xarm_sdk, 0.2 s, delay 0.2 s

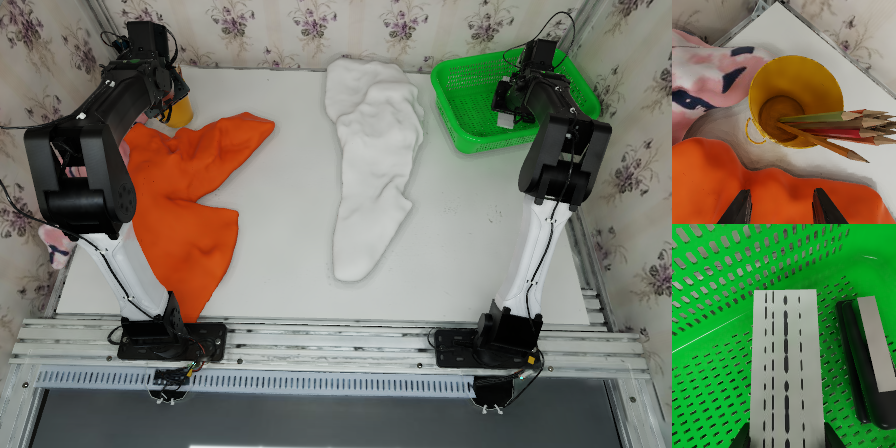R 601 -431 57, 58 -15 -80, -25 -97 0, 37. L 502 382 158, 57 31 -76, 63 -75 17, 35. Camera -150 -3 839, 45 0 -89, 2 -100 1
right.set_servo_cartesian([600.8, -430.6, 57.4, 180.0, -36.5, -14.6])
right.set_gripper_position(360)
left.set_servo_cartesian([502.3, 381.9, 158.3, 167.5, -39.1, 48.0])
left.set_gripper_position(341)

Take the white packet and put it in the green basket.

right.set_servo_cartesian([602.0, -435.0, 25.3, 180.1, -36.8, -14.9])
right.set_gripper_position(0)
left.set_servo_cartesian([517.6, 418.3, 149.2, 174.6, -43.1, 48.9])
left.set_gripper_position(332)
